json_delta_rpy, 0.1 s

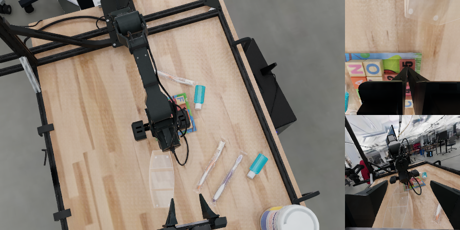R 26 -216 185, 11 99 -1, 95 -11 -28, 80. L 22 42 20, 0 2 -100, -100 3 0, 0. Camera -28 -254 1156, 9 28 -96, 96 -29 0

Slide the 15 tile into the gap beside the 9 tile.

{"left": {"position": {"x": 0.5, "y": 0.2, "z": 0.0}}}
